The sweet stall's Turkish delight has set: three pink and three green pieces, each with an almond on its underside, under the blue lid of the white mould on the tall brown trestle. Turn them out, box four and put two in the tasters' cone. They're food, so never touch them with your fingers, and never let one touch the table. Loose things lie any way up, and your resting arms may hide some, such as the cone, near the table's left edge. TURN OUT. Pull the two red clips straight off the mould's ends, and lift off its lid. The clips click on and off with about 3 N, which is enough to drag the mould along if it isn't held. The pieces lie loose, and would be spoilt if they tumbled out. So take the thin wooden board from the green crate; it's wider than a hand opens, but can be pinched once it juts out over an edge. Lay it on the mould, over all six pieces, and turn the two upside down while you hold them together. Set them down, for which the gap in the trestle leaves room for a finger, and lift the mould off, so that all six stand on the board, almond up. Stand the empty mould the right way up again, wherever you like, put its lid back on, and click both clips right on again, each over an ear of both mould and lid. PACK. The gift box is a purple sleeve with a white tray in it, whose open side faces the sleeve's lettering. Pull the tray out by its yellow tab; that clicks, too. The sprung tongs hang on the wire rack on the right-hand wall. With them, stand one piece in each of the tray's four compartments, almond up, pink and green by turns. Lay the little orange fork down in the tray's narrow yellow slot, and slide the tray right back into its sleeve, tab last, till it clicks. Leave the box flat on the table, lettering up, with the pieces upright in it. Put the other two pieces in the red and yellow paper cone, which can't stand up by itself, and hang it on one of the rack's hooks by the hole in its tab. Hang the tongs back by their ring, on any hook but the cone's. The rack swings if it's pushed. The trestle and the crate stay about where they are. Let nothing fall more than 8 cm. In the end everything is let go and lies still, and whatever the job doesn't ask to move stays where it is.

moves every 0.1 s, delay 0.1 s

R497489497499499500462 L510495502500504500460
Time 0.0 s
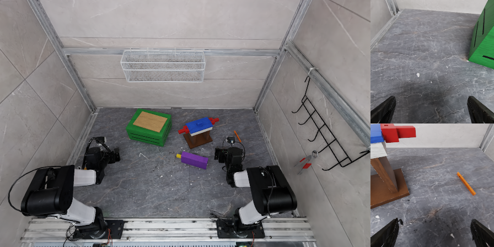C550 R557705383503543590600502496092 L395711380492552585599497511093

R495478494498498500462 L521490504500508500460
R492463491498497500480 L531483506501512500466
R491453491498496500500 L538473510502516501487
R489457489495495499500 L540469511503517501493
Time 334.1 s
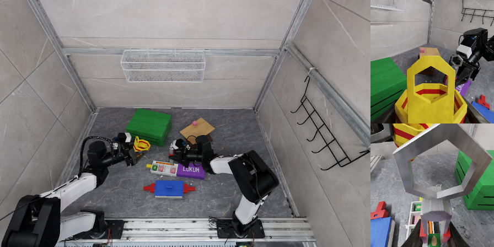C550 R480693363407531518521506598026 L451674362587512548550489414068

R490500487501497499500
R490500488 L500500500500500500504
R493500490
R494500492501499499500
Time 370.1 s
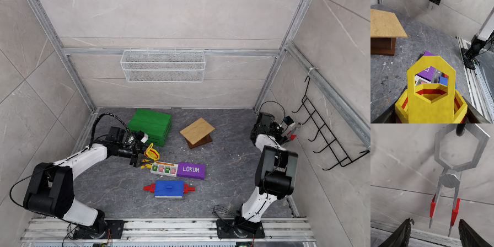C550 R627676383592532522522504403060 L462683355594534497510464407067

R486496492
R488495492 L500500500500500500490
R487495493500502501500
R486496494 L500500500500500500504
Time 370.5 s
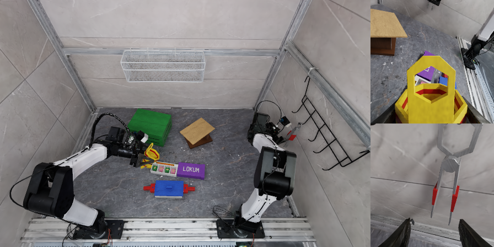C550 R623677382592533522522505403060 L462683355594534497510464407067

R488496494
R489493494
R489492495501501500500 L500500500500500500490
R492491495
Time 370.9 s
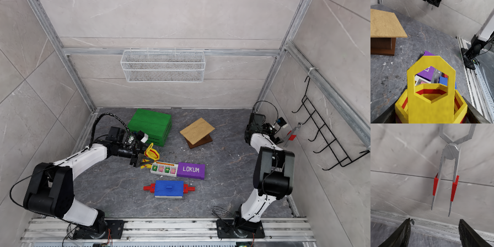C550 R620678382591535522522504402060 L462683355594534497510464407068

R495490495 L500500500500500500504
R498489495
R498489495
R498489496 L500500500500500500490
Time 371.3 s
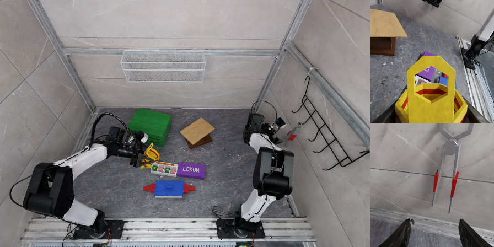C550 R619679382591535522521504402060 L462683355594534497510464407068

R498490497
R499494499 L500500500500500500504
R499498500
hold
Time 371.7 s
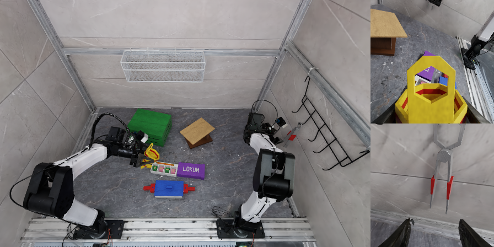C550 R618676381592534521521505402060 L462683355594534497510464407067

L500500500500500500490
hold
L500500500500500500504
hold
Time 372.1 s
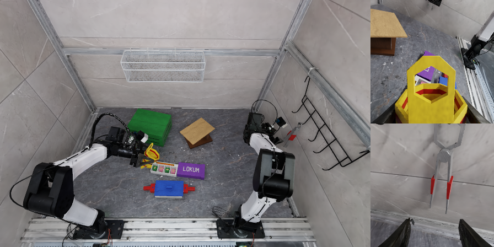C550 R618676381592534521521505402060 L462683355594534497510464407067

hold
L500500500500500500490
R488500499501492502488
R475500498503484504488 L500500500500500500504
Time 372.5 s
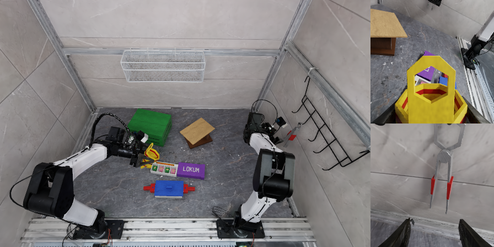C550 R618676381591534521521505402058 L462683355594534497510464407067

R463501497504477505493
R459502499504472506500
R458505503503471506500 L500500500500500500490
R457507505502470507500
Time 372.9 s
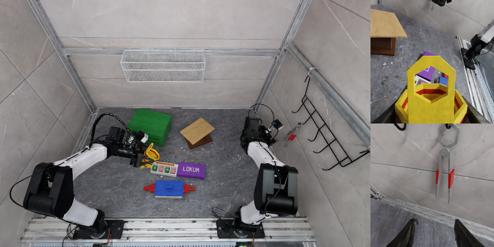C550 R608673378585536539538512408049 L462683355594534497510464407068

R456508506502469506500 L500500500500500500504
R455508505503468506500
R454508504503468506500
R452507504503468506500 L500500500500500500490
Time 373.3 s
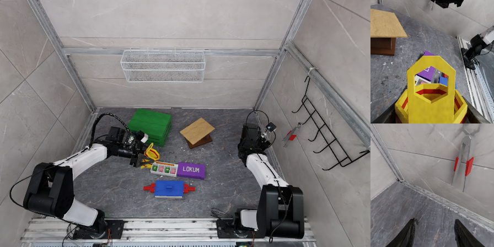C550 R596673377569538561560518422049 L462683355594534497510464407068

R451506505504468506500
R450506504504467505500 L500500500500500500504
R450507503504467505500
R449505502504467505500
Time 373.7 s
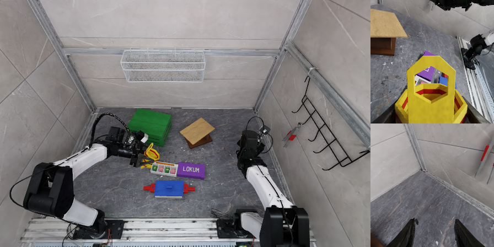C550 R584673376547538579577526441049 L462683355594534497510464407067

R448504502505467505500 L500500500500500500490
R447504501505467505500
R447504500505467505500 L500500500500500500504
R446503499506466504500
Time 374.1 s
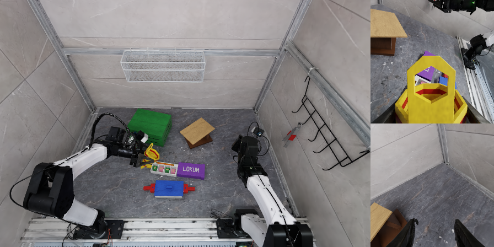C550 R571673375523537590588533465049 L462683355594534497510464407067

R445501498506466504500
R445500497507466504500 L500500500500500500490
R444499497507466505500
R445499495508466505500 L500500500500500500504
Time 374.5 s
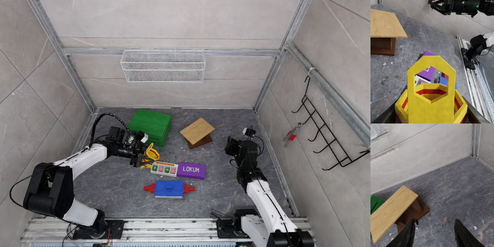C550 R558674375496534594592539490049 L462683355594534497510464407067

R444498494508466505500
R445498493509465505500
R445498492509465505500 L500500500500500500490
R445499490509465505500
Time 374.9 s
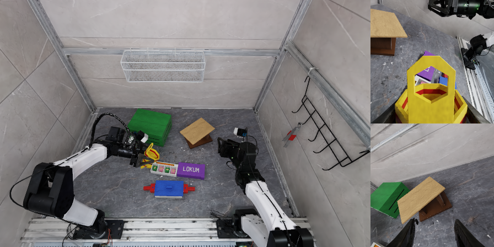C550 R545673374468528591588544517049 L462683355594534497510464407068

R445497488509465505500 L500500500500500500504
R445495487510466505500
R447495486511466505500
R448495485511466505500 L500500500500500500490
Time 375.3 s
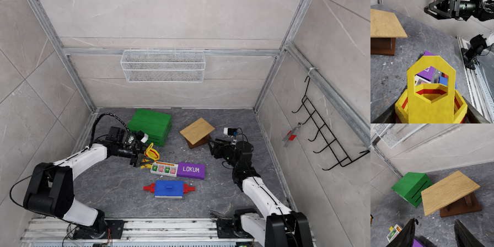C550 R531674373443522579577549542049 L462683355594534497510464407067

R450494484511466506500
R450492483511467506500 L500500500500500500504
R451488483512467507500
R452484483513467507500
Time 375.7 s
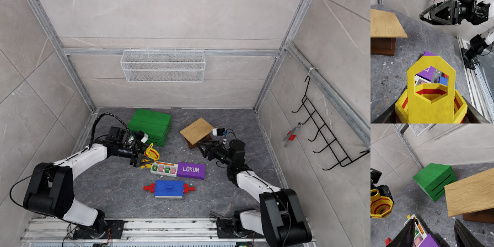C550 R517676371422516561559551562049 L462683355594534497510464407067

R453482484514467508500 L500500500500500500490
R454484482513467508500
R455487481512467508500 L500500500500500500504
R457488480511468508500
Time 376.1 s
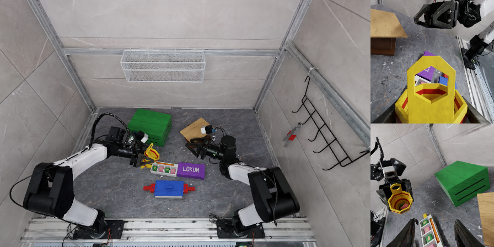C550 R502674370408507538536549579049 L462683355594534497510464407067

R459490480511468508500
R460491479510468508500 L500500500500500500490
R462494479510468507500
R464496478509469507500 L500500500500500500504
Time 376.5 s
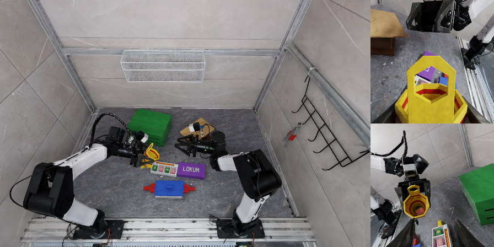C550 R488671368401497511509545589049 L462683355594534497510464407067

R477498481507476505500
R481500482505484502500
R485502484503491500500 L500500500500500500490
R483503487502494500500
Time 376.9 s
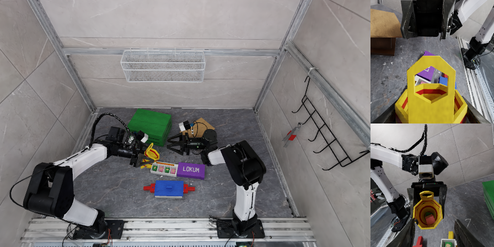C550 R478669365401491490488539591049 L462683355594534497510464407068

R488505491501496499500 L500500500500500500504
R490507496
R491509499 L500500500500500500490
R490509499
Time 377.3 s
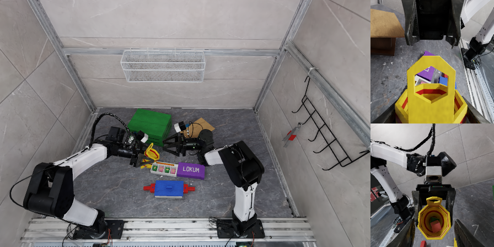C550 R474668362401491487484538591049 L462683355594534497510464407068

R490509499 L500500500500500500504
R491509499
R491510499
R492511499 L500500500500500500490
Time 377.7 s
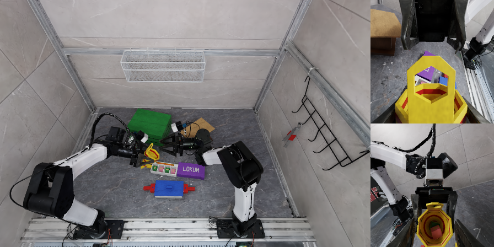C550 R470667362401491487484538591049 L462683355594534497510464407068

R494511499
R497512500 L500500500500500500504
R499512500
R500512500
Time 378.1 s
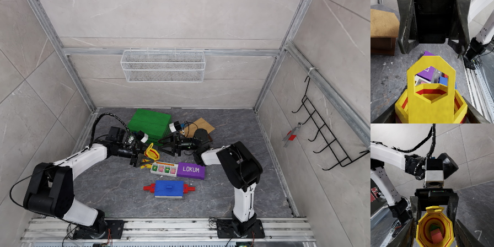C550 R469667362401491487484538591049 L462683355594534497510464407068

R500512500 L500500500500500500490
R500512500
R500511499 L500500500500500500504
R500509499
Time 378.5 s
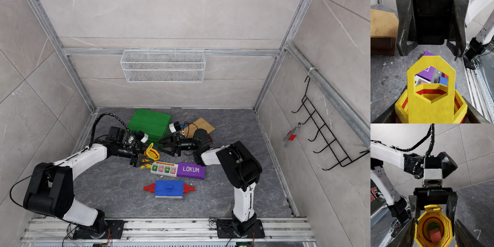C550 R469668362401491487485538591049 L462683355594534497510464407067

R501505498
R501502498 L500500500500500500490
R501501498
L500500500500500500504
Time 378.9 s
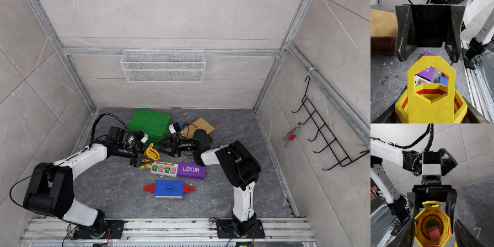C550 R468669362401492486484538591049 L462683355594534497510464407068

hold
L500500500500500500490
hold
R493500499 L500500500500500500504
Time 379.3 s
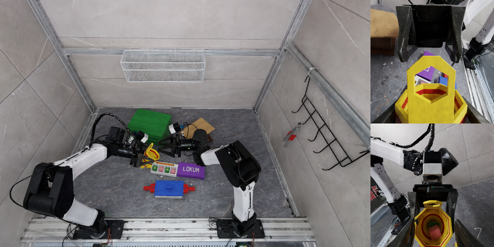C550 R469669362401492486484538591049 L462683355594534497510464407068

R485499497
R479499497
R477497498 L500500500500500500490
R480497501
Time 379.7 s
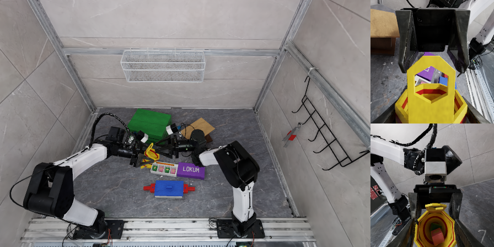C550 R465670360402493484482538591049 L462683355594534497510464407068

R488497504500503501500 L500500500500500500504
R490497504500503501500
R490497504500503501500 L500500500500500500490
R488496503
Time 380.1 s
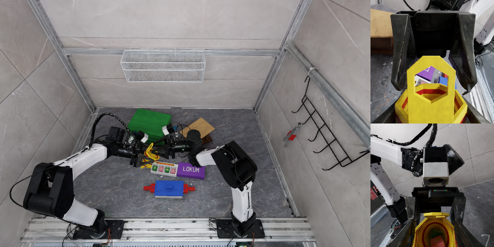C550 R461670360401493484483539591049 L462683355594534497510464407068

R487495502 L500500500500500500504
R487495502
R489496502
R492497503 L500500500500500500490
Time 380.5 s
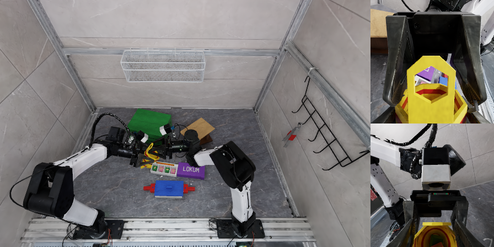C550 R459669359401493485483539591049 L462683355594534497510464407068

R495497503
R496497504501502501475 L500500500500500500504
R497496503501502501475
R497496503501502501487
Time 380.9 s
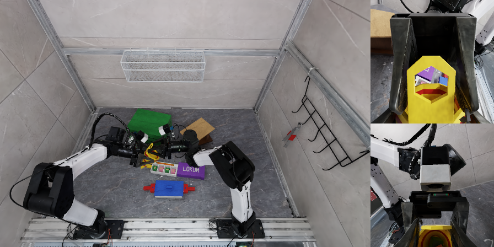C550 R458670359401493485484539590033 L462683355594534497510464407068

R497496502501501501495 L500501501500500500490
R497496501501501501495
R497496501501501501495 L500501500500500500504
R498497501501501501505
